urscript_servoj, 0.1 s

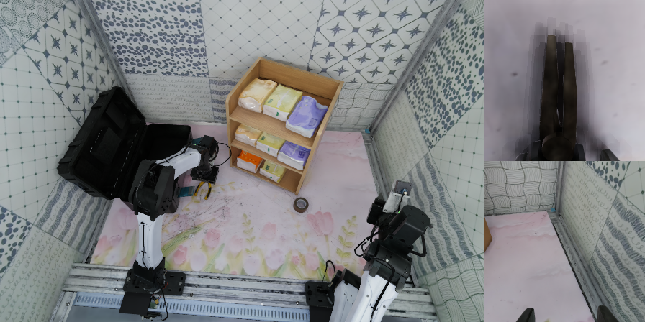R joints -31 30 45 -36 -9 -12, 218 -402 290, 86 -36 -36, -32 -93 15, 46. L joints -17 120 85 -45 -2 -7, 410 182 14, 16 -2 -99, -18 -98 -1, 51. Camera -138 0 959, 57 4 -82, 7 -100 0
servoj([-0.5492, 0.5167, 0.7895, -0.6324, -0.1531, -0.2157]) # right
rq_move(127) # right
servoj([-0.3029, 2.0903, 1.4854, -0.7847, -0.0362, -0.1159]) # left
rq_move(111) # left

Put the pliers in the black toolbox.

servoj([-0.5455, 0.5132, 0.7895, -0.6186, -0.1498, -0.2246]) # right
rq_move(129) # right
servoj([-0.2984, 2.1038, 1.4912, -0.7887, -0.0427, -0.1179]) # left
rq_move(143) # left
